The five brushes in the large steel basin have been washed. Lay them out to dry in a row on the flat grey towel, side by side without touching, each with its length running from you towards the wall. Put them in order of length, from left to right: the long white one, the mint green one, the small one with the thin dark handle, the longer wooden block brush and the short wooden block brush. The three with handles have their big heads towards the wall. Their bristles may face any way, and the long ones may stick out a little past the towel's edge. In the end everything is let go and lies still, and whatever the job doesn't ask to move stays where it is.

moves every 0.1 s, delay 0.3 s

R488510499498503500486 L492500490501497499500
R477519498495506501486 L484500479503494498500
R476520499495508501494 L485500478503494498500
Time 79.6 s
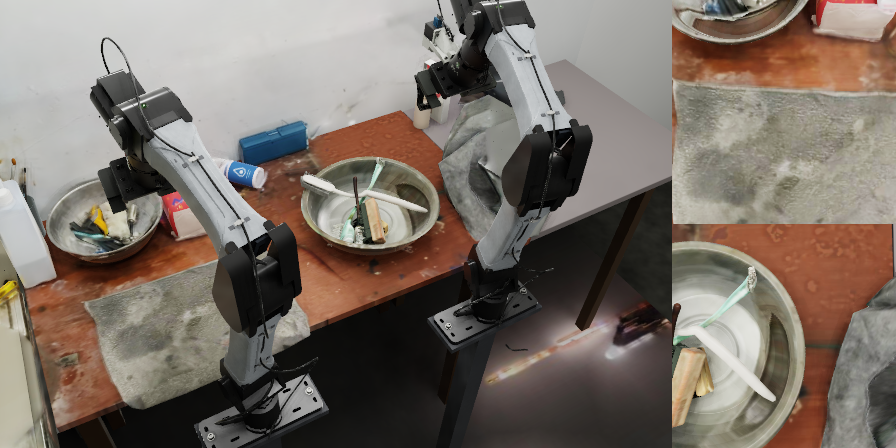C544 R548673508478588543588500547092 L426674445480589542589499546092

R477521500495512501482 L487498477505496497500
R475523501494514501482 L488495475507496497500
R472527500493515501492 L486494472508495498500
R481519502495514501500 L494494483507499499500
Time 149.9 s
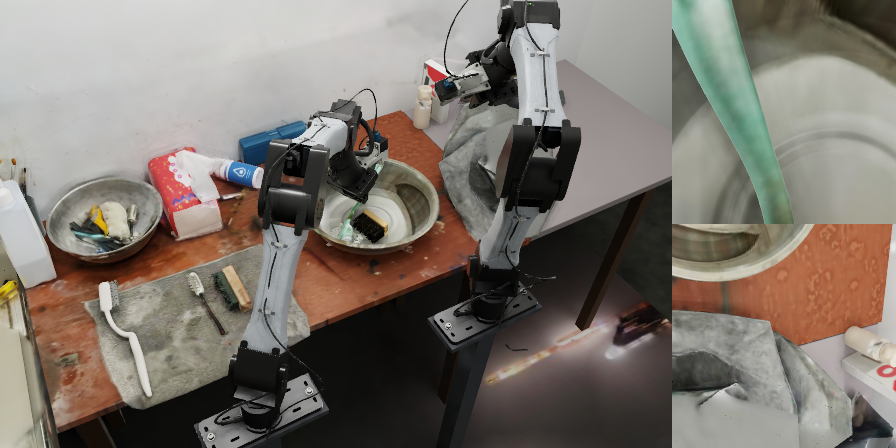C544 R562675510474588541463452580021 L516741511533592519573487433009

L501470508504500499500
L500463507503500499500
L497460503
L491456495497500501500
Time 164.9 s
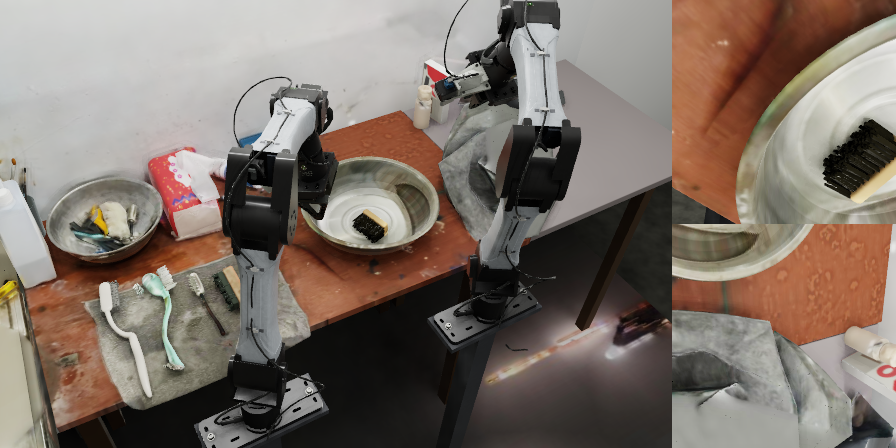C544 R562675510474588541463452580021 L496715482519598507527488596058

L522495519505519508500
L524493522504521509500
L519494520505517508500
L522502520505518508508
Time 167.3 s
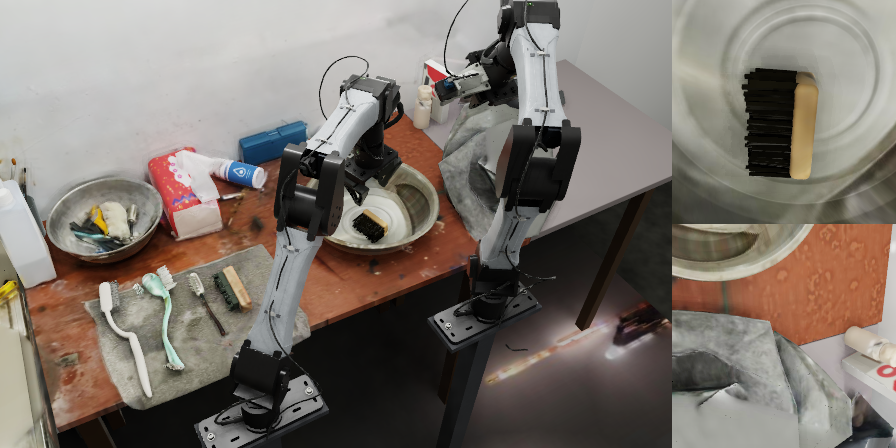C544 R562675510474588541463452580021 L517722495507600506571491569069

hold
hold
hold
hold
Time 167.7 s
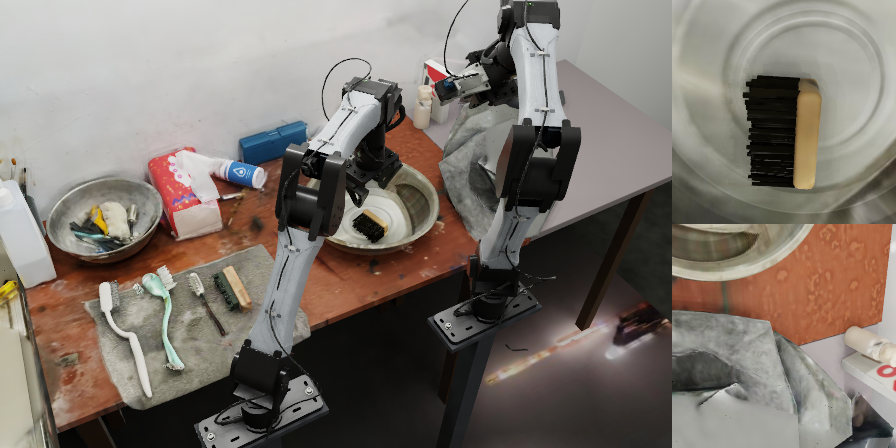C544 R562675510474588541463452580021 L517723496505600506572492569069

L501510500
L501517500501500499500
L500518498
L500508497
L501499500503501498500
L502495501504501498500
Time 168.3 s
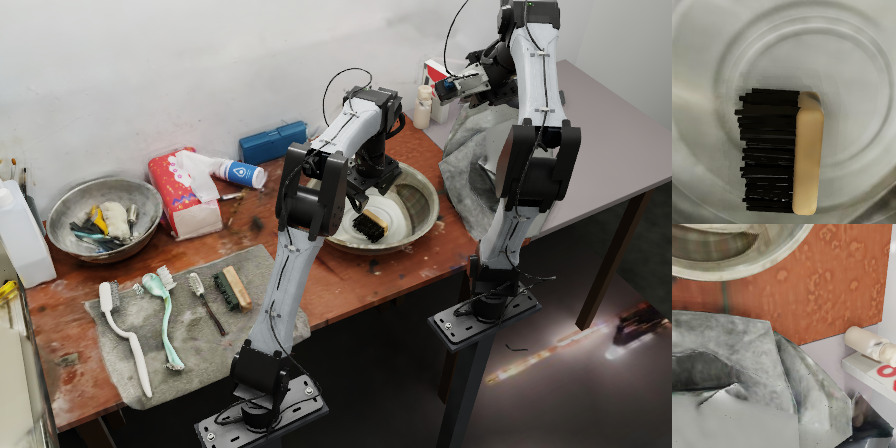C544 R562675510474588541463452580021 L517732496504600505573494569069

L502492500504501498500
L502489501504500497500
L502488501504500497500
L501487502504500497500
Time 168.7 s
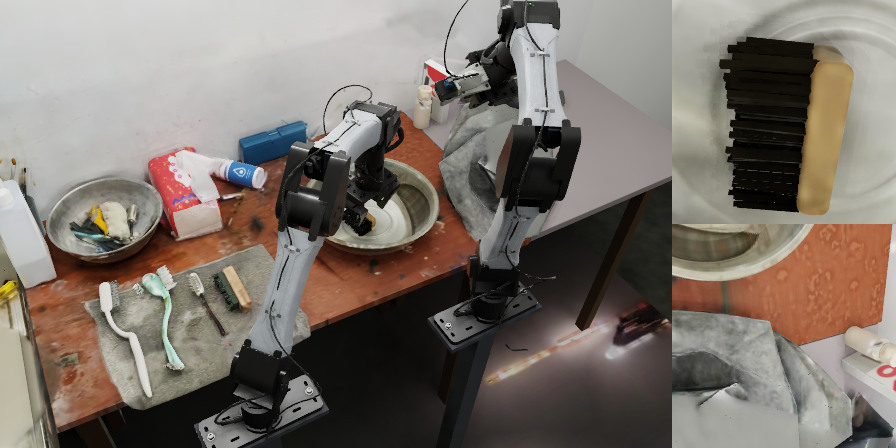C544 R562675510474588541463452580021 L517737495504600504573494568069

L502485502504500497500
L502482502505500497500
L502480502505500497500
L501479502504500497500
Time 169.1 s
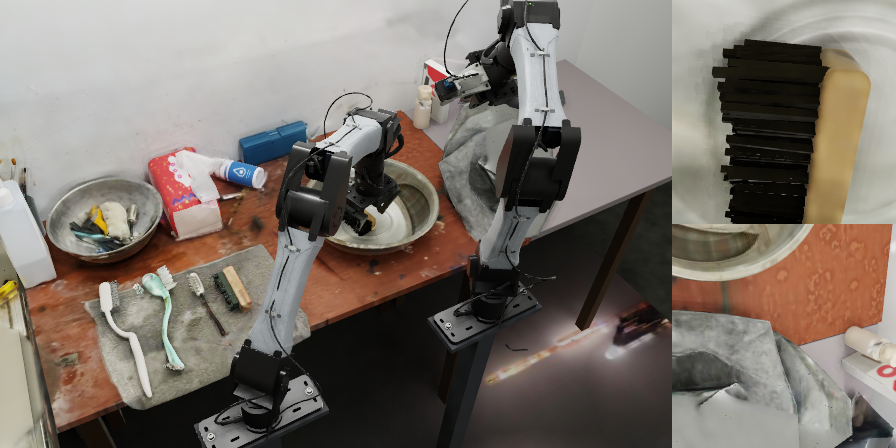C544 R562675510474588541463452580021 L517740495504600504573494568069

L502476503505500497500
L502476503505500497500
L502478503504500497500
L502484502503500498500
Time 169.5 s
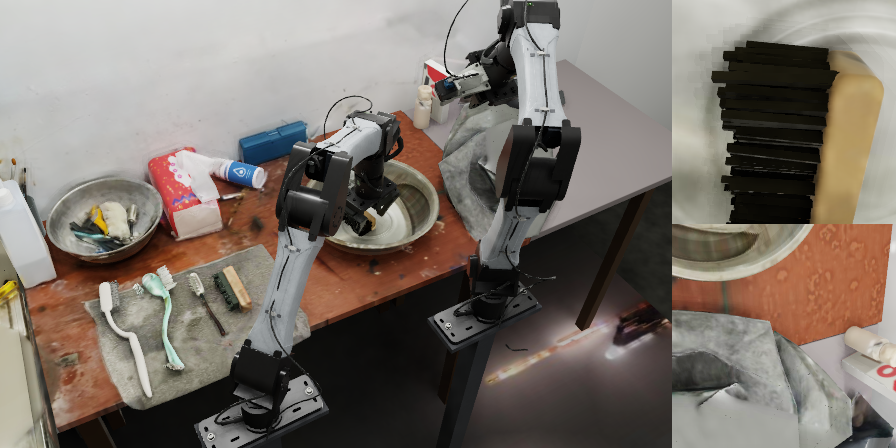C544 R562675510474588541463452580021 L517741495504600504573494568069

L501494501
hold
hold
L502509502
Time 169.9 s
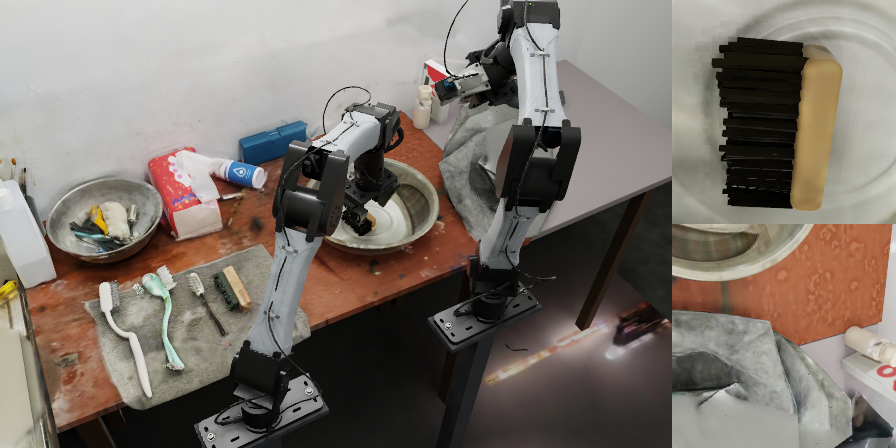C544 R562675510474588541463452580021 L517736496506599508573490567069

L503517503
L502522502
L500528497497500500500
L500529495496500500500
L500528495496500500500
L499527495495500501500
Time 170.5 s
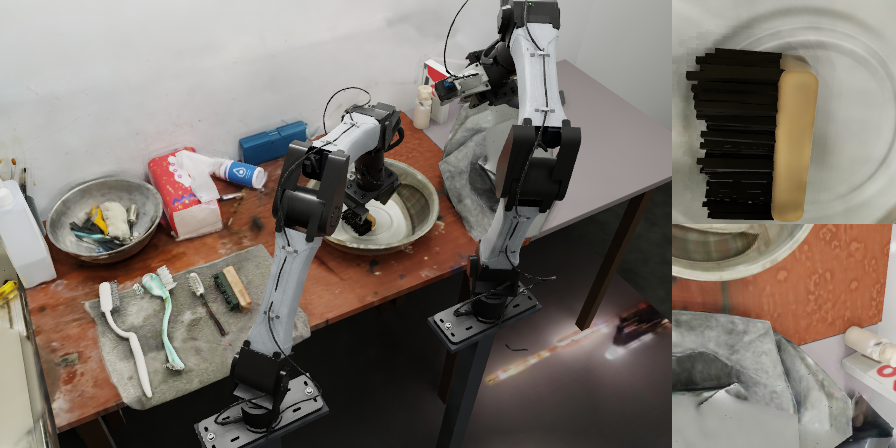C544 R562675510474588541463452580021 L518737498507599512573487567069

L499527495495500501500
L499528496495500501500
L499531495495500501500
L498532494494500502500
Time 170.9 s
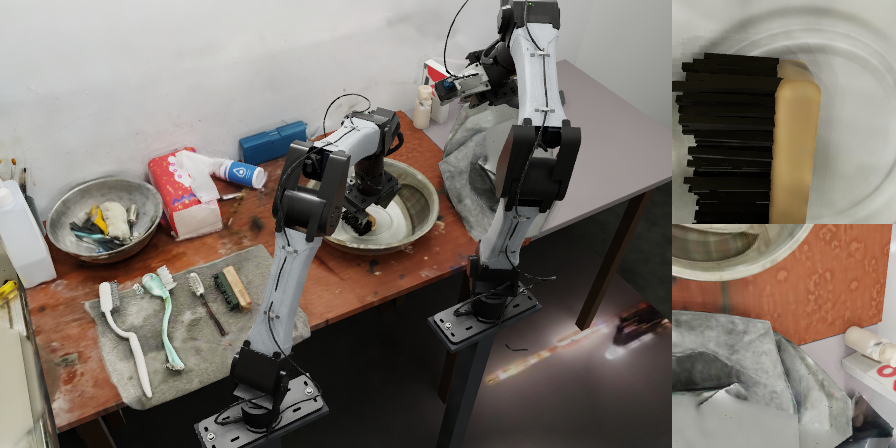C544 R562675510474588541463452580021 L519739498509599512573485567069

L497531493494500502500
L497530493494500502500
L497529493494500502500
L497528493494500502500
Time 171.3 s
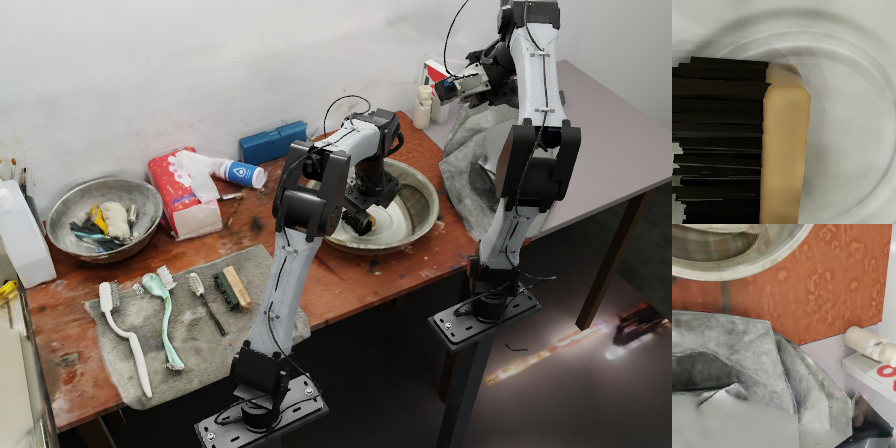C544 R562675510474588541463452580021 L519740499509599513573484567069

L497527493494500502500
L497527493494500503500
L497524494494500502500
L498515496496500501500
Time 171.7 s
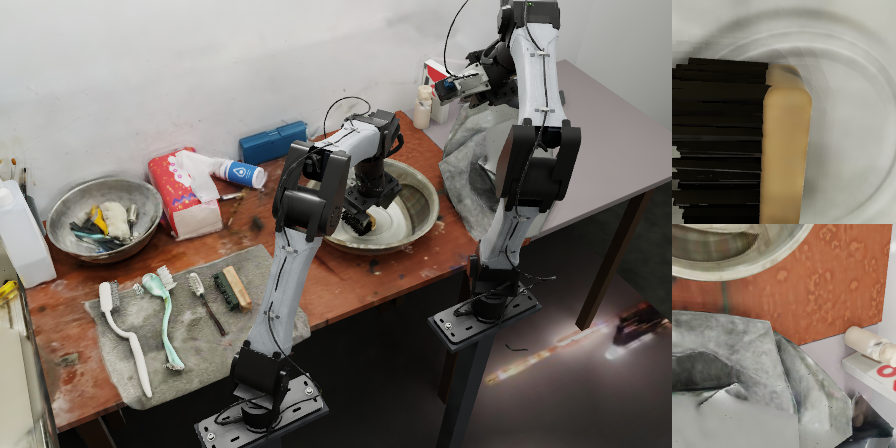C544 R562675510474588541463452580021 L519741499510599513573484567069

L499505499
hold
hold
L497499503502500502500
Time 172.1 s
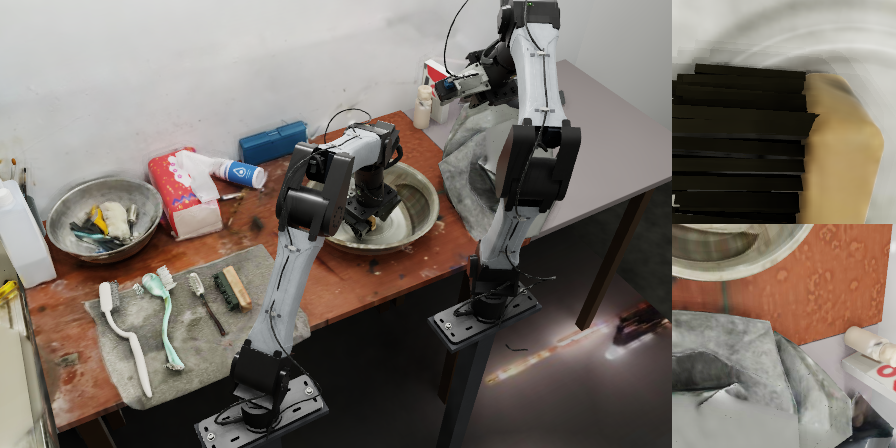C544 R562675510474588541463452580021 L519748497508599508573489567069

L495498505504501503500
L492497506506501505500
L490497508507501506500
L487497508508501508500
L485497509508502509500
L484497508508502510500
L483498508508502511500
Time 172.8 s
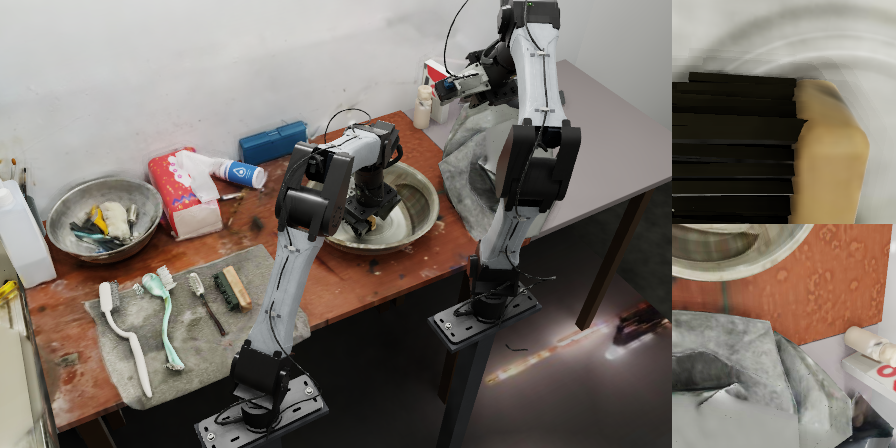C544 R562675510474588541463452580021 L518747498507599511574487566069

L484498506506501509500
L484499505506500509500
L483499504506500510500
L484499502505500509500
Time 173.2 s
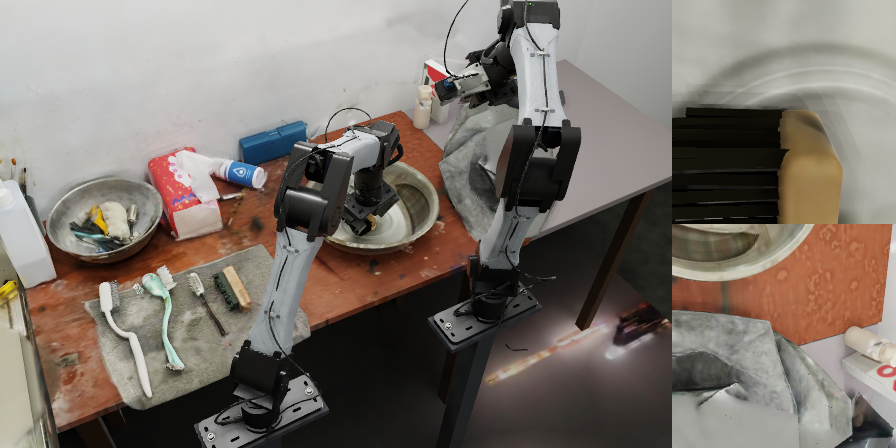C544 R562675510474588541463452580021 L517747501503598518576486563069

L485499500503500508500
L487499498501499507500
L488499498501499506500
L489498498501499506500
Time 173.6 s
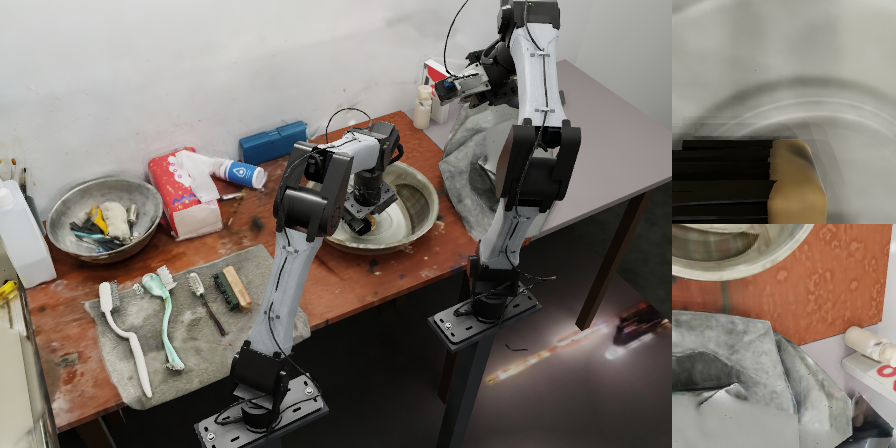C544 R562675510474588541463452580021 L516747502501597522577485562069

L490498498501499506500
L491498498500499504500
L494498499
L497498499
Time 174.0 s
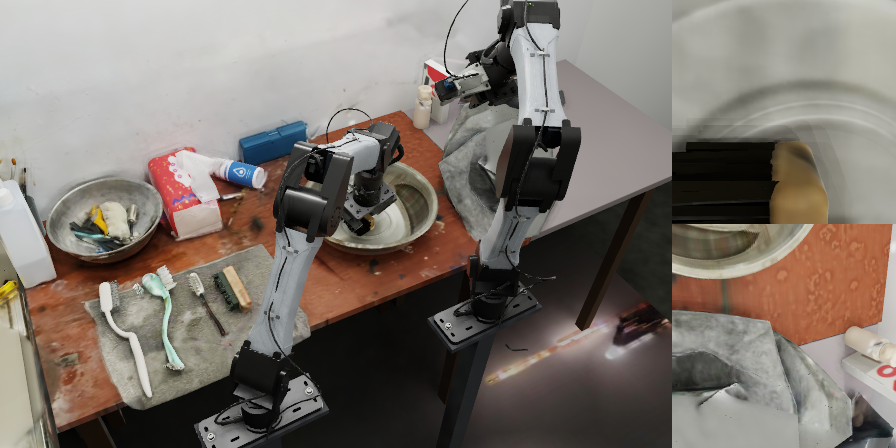C544 R562675510474588541463452580021 L515747503498597523578487562069

L499498498
L500498499
L501498499
L502498500
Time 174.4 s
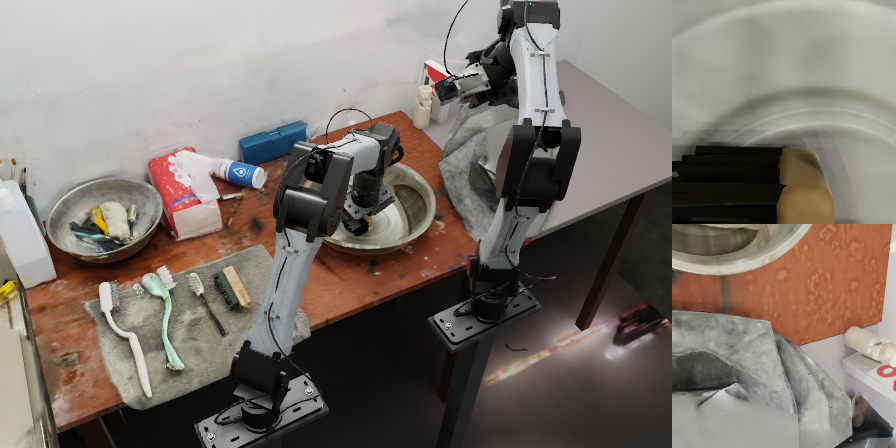C544 R562675510474588541463452580021 L513747502495597524578489562069

L502498500
L502498500
L502498500
L502498500
L502498500
L502498500500500499495
L502498501501500499495
L503498501501500499492
L503498501501500499492
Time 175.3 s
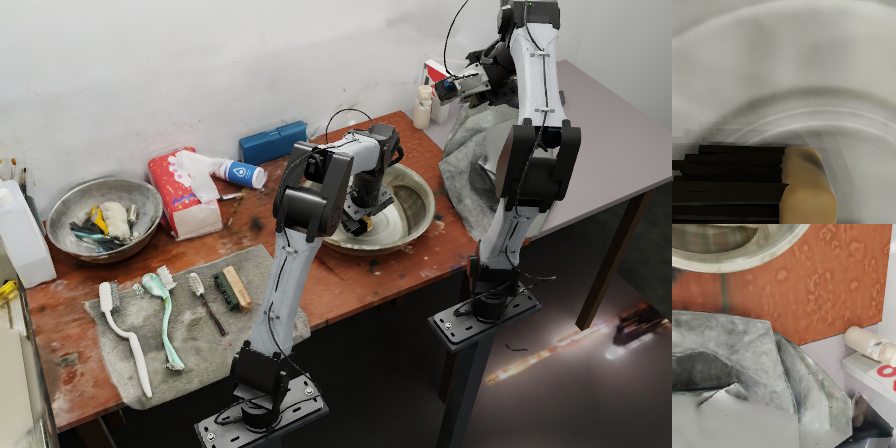C544 R562675510474588541463452580021 L512747502494597523578490562069

L502498502501500499492
L501497503501500499492
L501497503501500500492
L501497503501500500492
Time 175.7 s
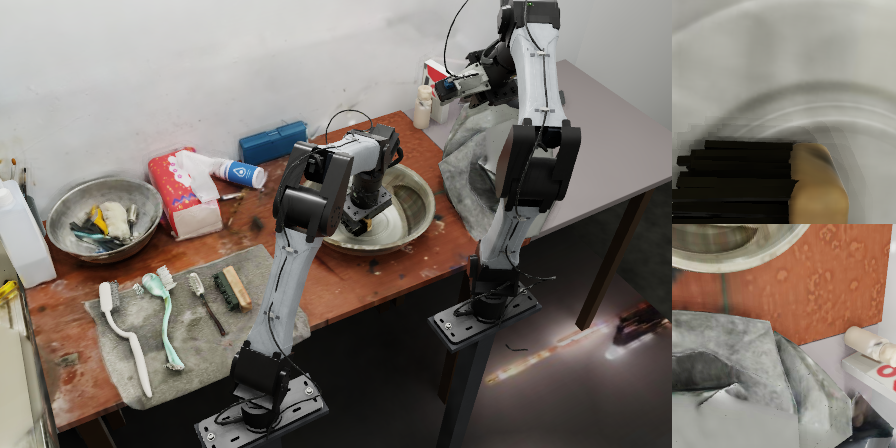C544 R562675510474588541463452580021 L512748501494597522578490562058

L501497503502500500492
L501497503501500500492
L500497503501500500492
L500497503501500500492
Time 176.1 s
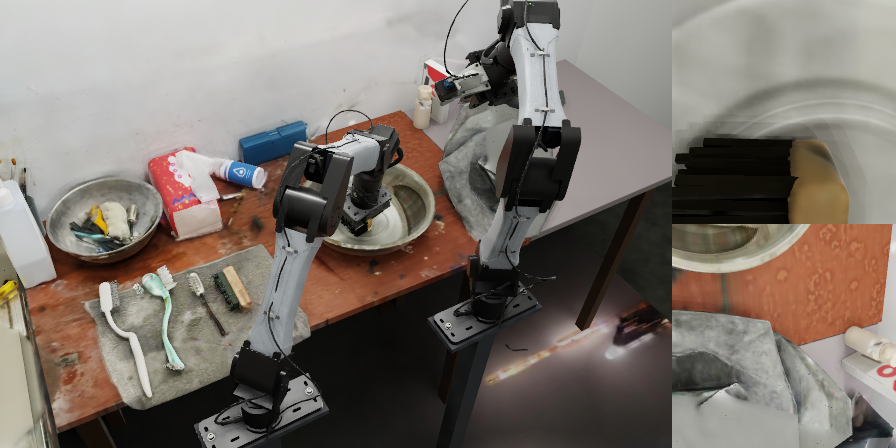C544 R562675510474588541463452580021 L513748501495597522578490562044

L501497503501500500492
L501497503501500500495
L500497503501500500495
L501491505502500500506
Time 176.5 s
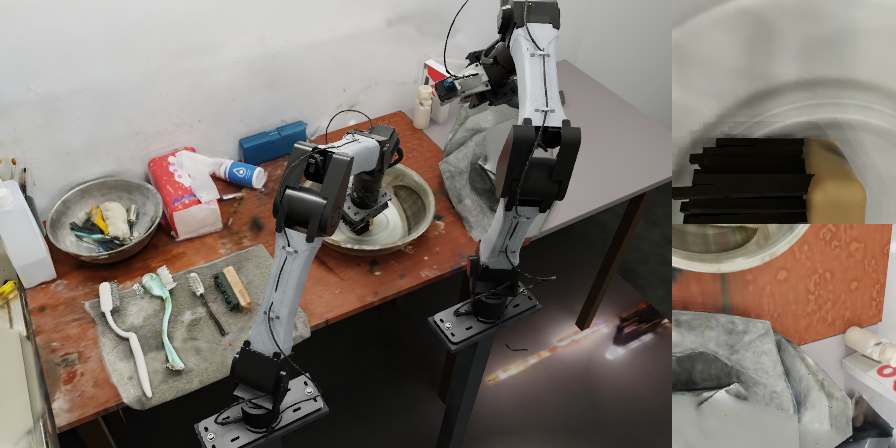C544 R562675510474588541463452580021 L513748501495597522578490562038

L502486506503500499500
L502479507503500499500
L502474506503500499500
L502466506504500499500
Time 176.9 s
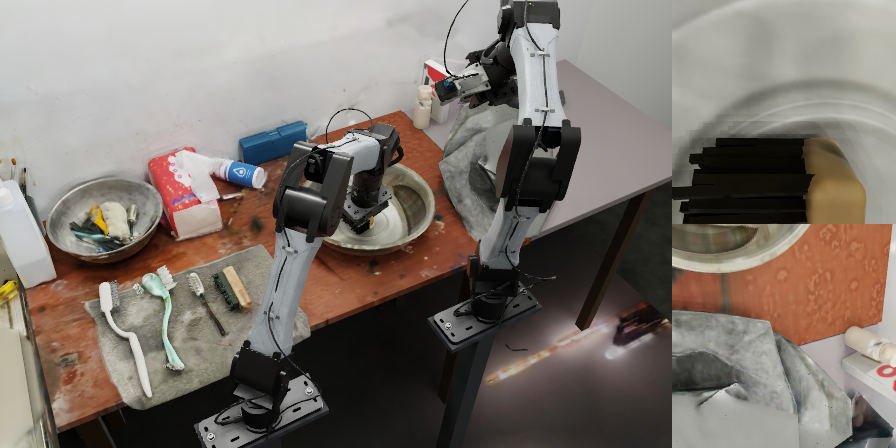C544 R562675510474588541463452580021 L513746502495597523578489562038

L501462505504500499500
L497454500504500499500
L493450497503500499500
L489447492502500500500
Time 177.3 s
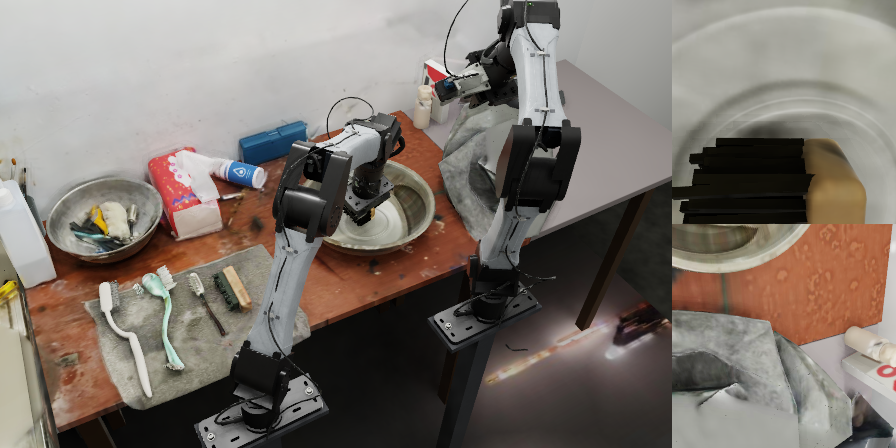C544 R562675510474588541463452580021 L513741502495597523578490562038

L487448491501500500500
L490464496
L494481502
L497494502
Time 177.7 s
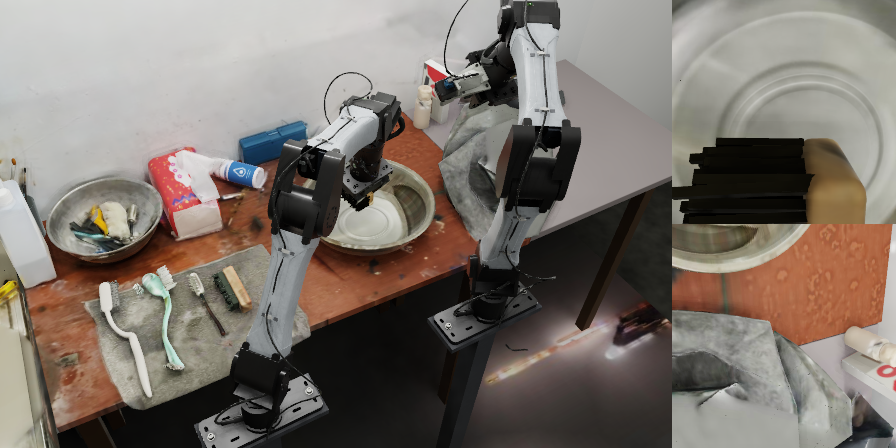C544 R562675510474588541463452580021 L511726499495598521578491562038

L498499501
L498499501
L497499501
L498499501
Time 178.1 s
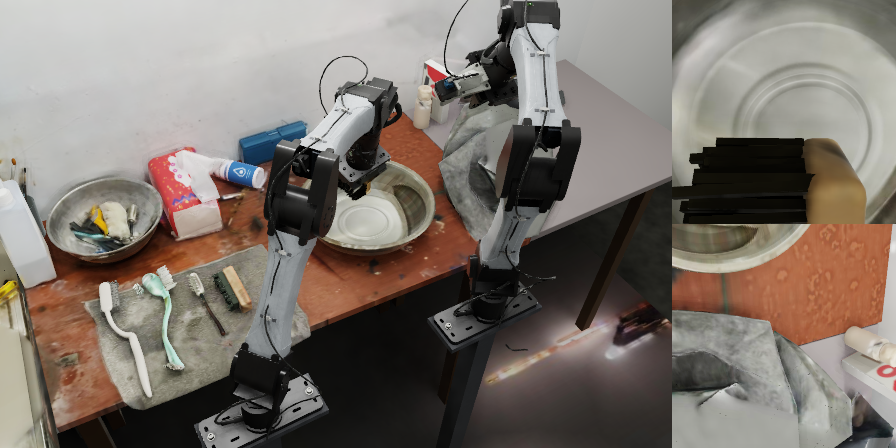C544 R562675510474588541463452580021 L510720499495597523578490562038

L498499501
hold
hold
hold
L489499490500501501500
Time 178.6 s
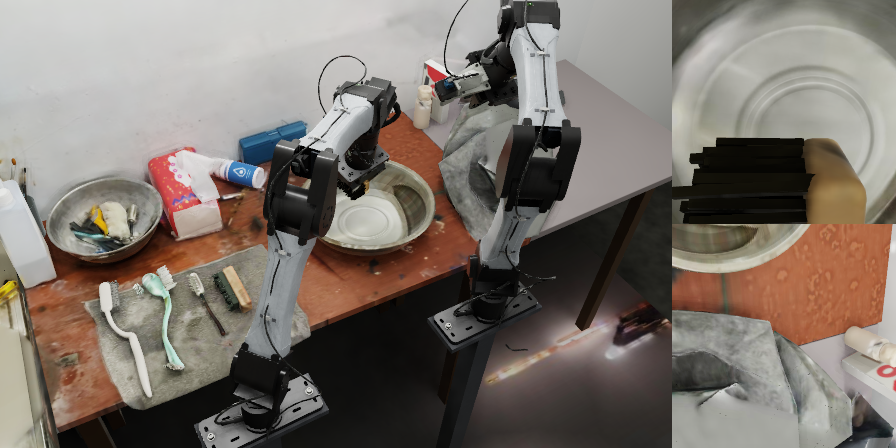C544 R562675510474588541463452580021 L509720499495597523578490562038

L478498480500503501500
L475499477499503502500
L473501474499504502500
L472507472498505503500
L468511466496506503500
L477509476497504502500
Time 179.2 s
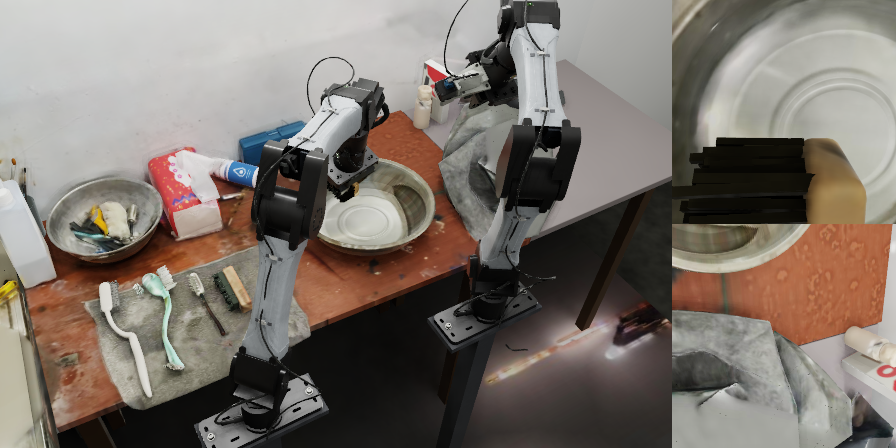C544 R562675510474588541463452580021 L502717494495597525579489560038

L478510476497505502500
L477513474497506502500
L471516467496506503500
L479513476497505502500
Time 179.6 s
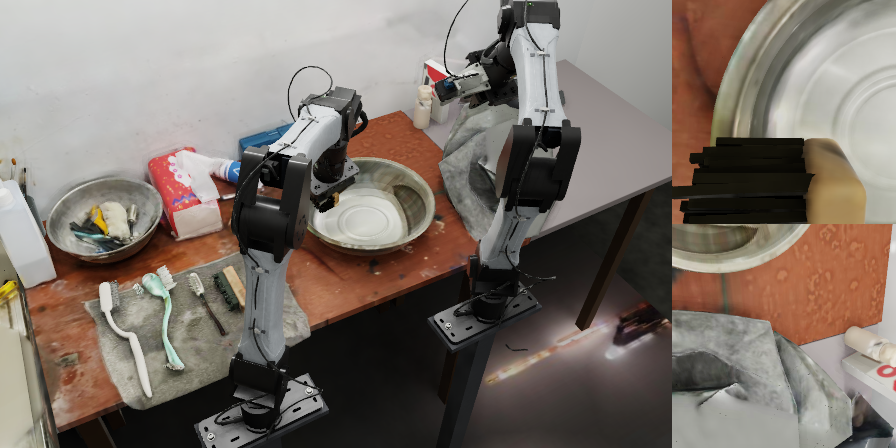C544 R562675510474588541463452580021 L494717487493597524581491558038

L480514476497505502500
L477518473496505502500
L471520466495506502500
L480516476496505501500
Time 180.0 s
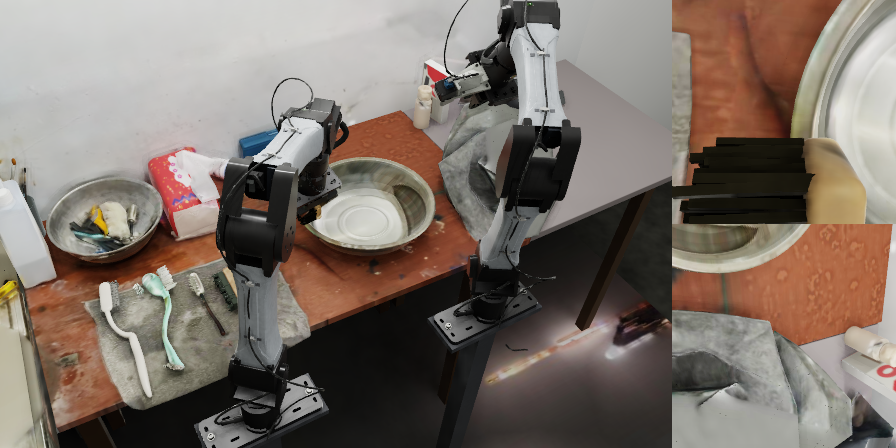C544 R562675510474588541463452580021 L485718479492597524583493555038

L482517476497506501500
L480522474496506501500
L473525466495506502500
L482520476496505501500
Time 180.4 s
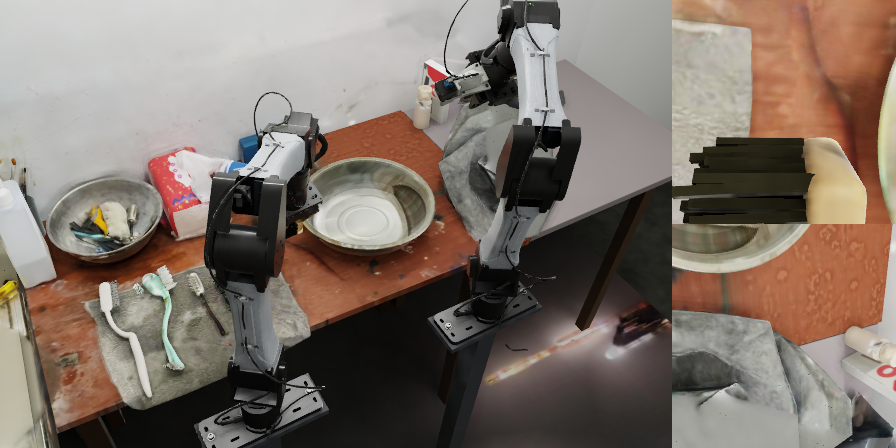C544 R562675510474588541463452580021 L476720472491597524586495552038

L488528480496506501500
L491538483496505500500
L490544479494504500500
L493536481494503500500
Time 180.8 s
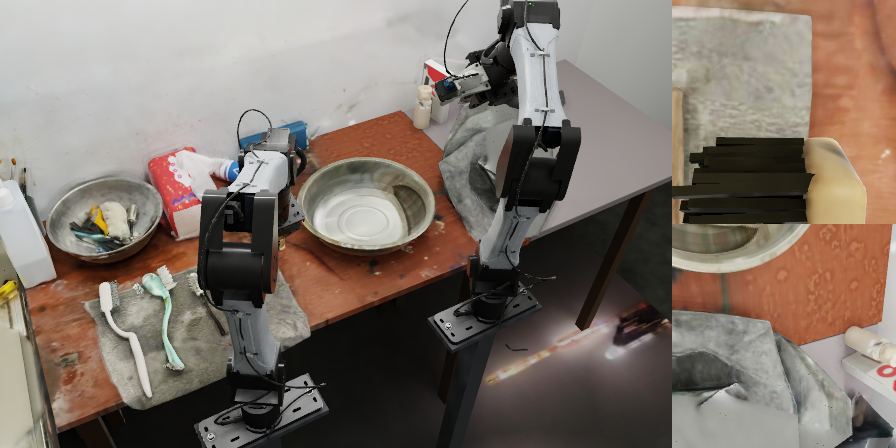C544 R562675510474588541463452580021 L468724465489597524587497549038

L498531486496503499500
L501529490497502499500
L502529489496502499500
L503528489495501499500
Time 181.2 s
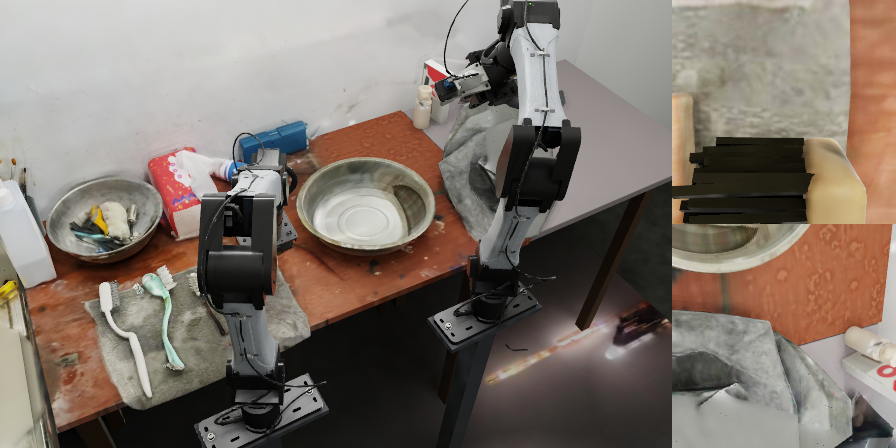C544 R562675510474588541463452580021 L465733462489597523588499547038

L503528489494501499500
L503528488494501499500
L503529487493501499500
L503529487493500499500
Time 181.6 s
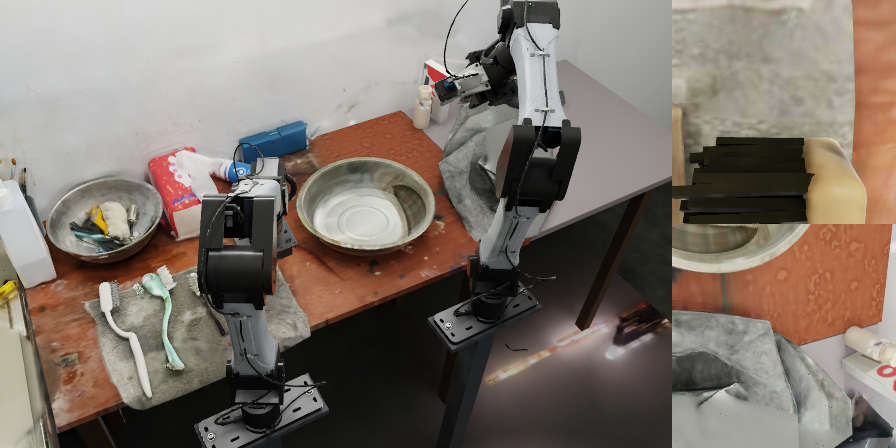C544 R562675510474588541463452580021 L464737463489596526589498546038

L503529488493500499500
L503527487493500499500
L503524486493500499500
L503521487493500499500
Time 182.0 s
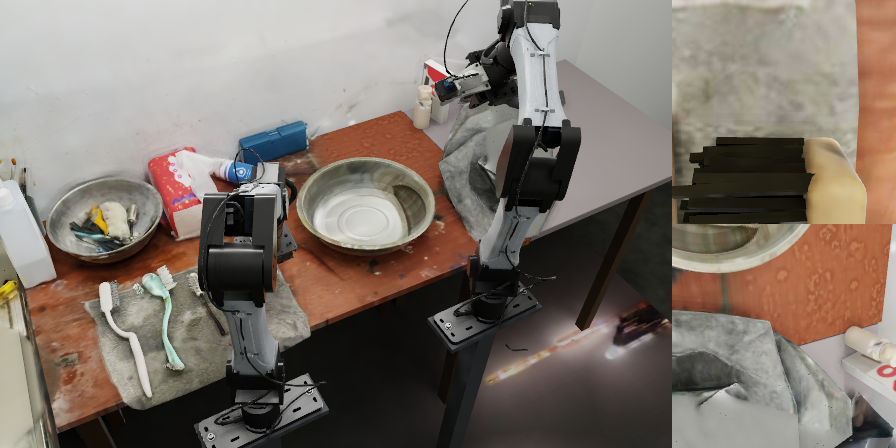C544 R562675510474588541463452580021 L464740463489596526589498546038

L503520487493500499500
L503520488493500499500
L503519488494500499500
L502515489495500499500
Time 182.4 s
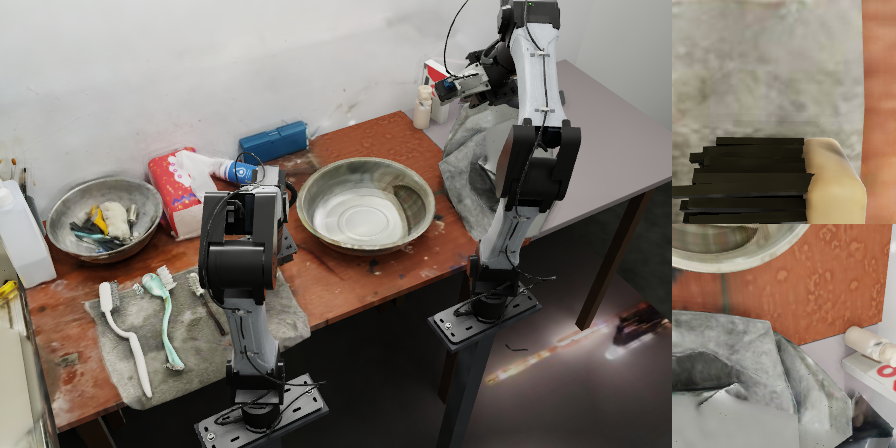C544 R562675510474588541463452580021 L464741463489596526589498546038

L502508494497500499500
L501504498
L501502499
hold
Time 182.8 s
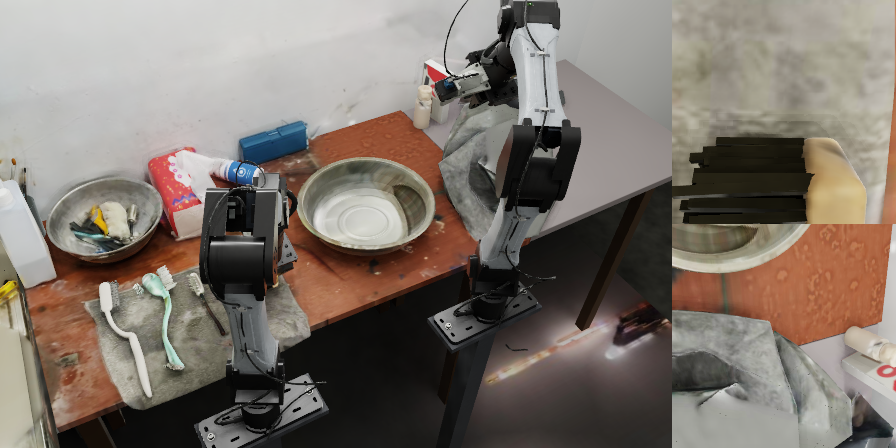C544 R562675510474588541463452580021 L465745460489597521589500546038

hold
hold
L500500500500500500514
L500500500500500500514
L500500500500500500508
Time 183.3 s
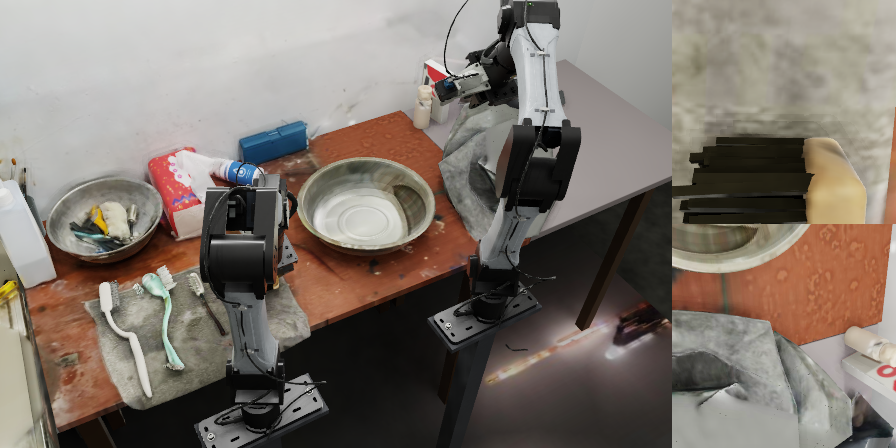C544 R562675510474588541463452580021 L465746460490597520589500546038

hold
hold
hold
L500491501501500500500
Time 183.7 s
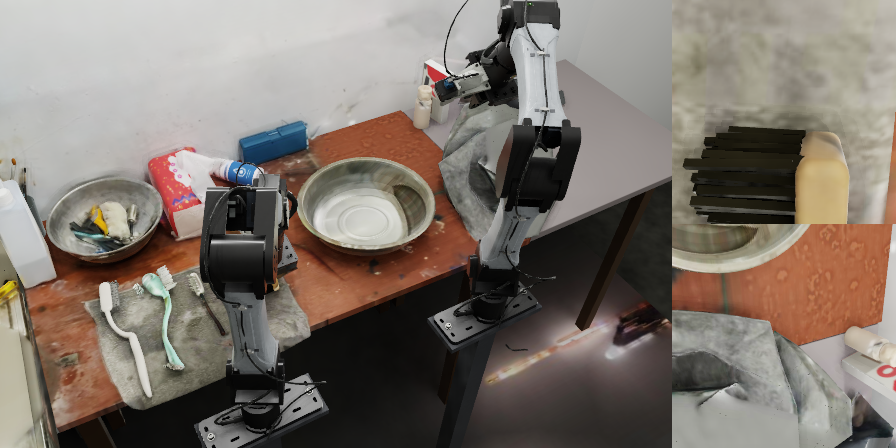C544 R562675510474588541463452580021 L465746460490597520589500546051

L501483501502500500500
L503469500503500499500
L504454504507500499500
L503442509510500500500
L502439509511500500500
L491438500511500501500
L480436492511500502500
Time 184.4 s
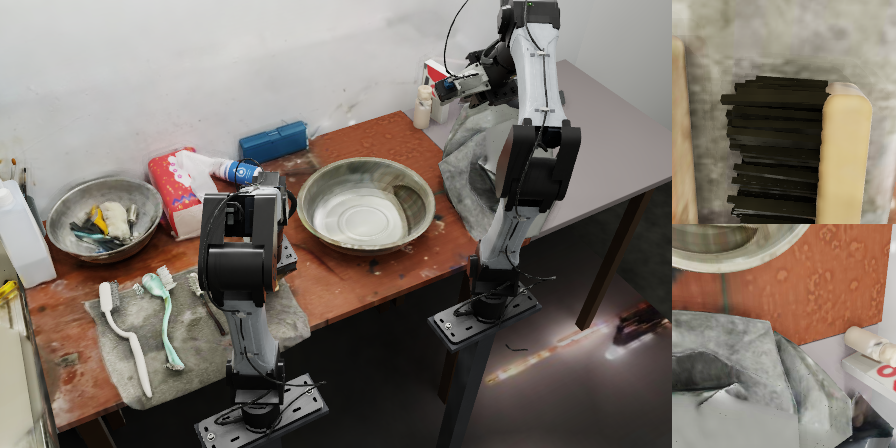C544 R562675510474588541463452580021 L465740455490598516589502546051

L471432487511501504500
L466431485511503505500
L465432482511504505500
L465433480511505505500
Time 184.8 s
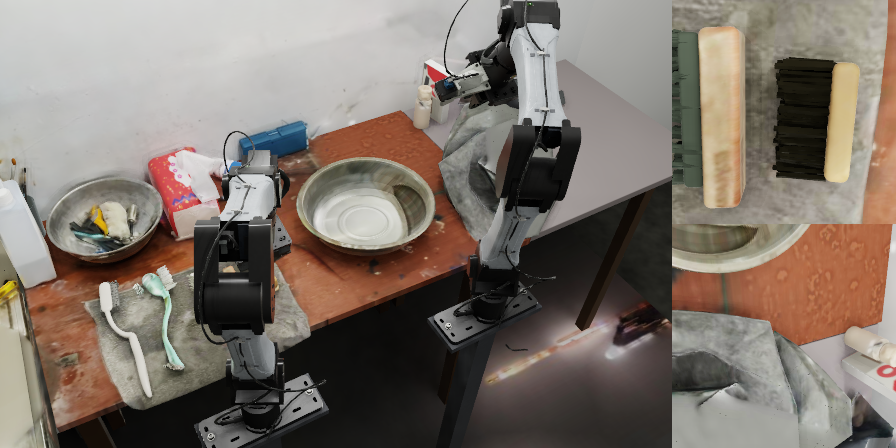C544 R562675510474588541463452580021 L460722450489597521587500549051

L466433479511506506500
L467433478510507506500
L470436478509508506500
L473439480509509507500
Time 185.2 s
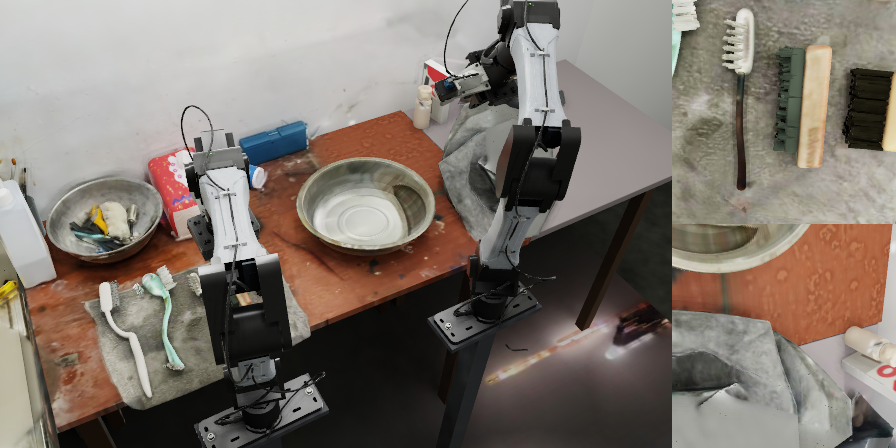C544 R562675510474588541463452580021 L449705443485596526585499552051

L485458489507510506500
L495475498505510504500
L502488501502508502500
L502490501502505502500
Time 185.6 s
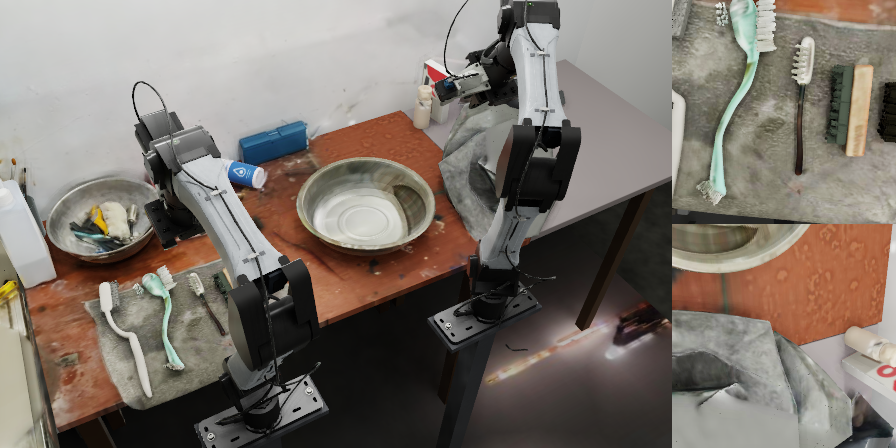C544 R562675510474588541463452580021 L436686435480592533585500552051

L501490500503503502500
L501489500503503502500
L501491500503502502500
L501494500
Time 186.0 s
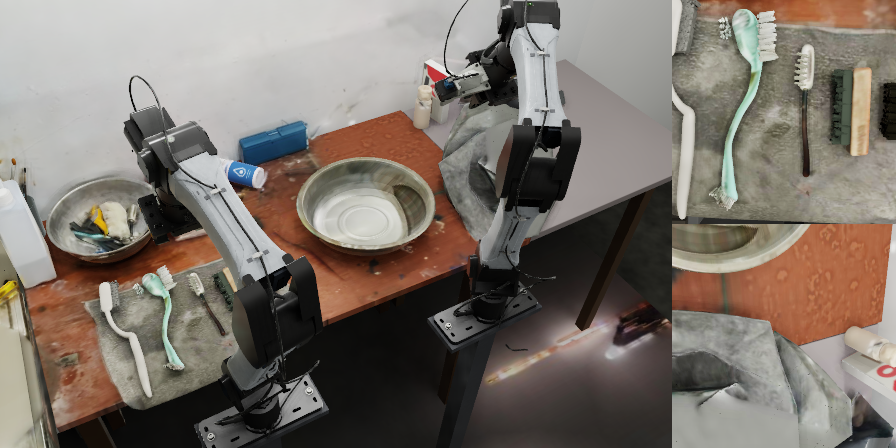C544 R562675510474588541463452580021 L437685435482592534588500548051

L501497499
L501497499
L500497499
hold
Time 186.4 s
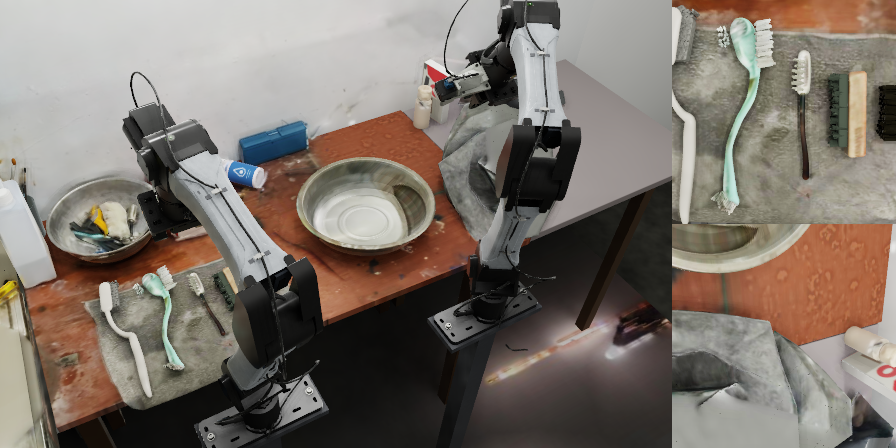C544 R562675510474588541463452580021 L437684435482592536589500546051

hold
hold
hold
hold
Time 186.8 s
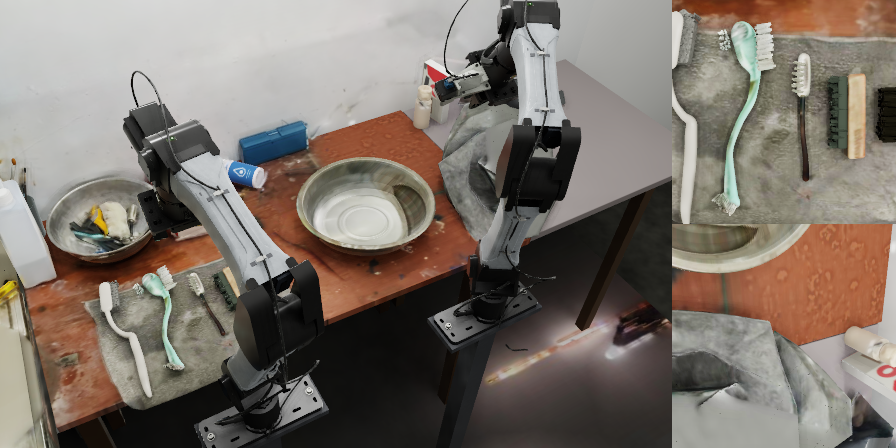C544 R562675510474588541463452580021 L437683435481591537589500546051

hold
hold
hold
hold
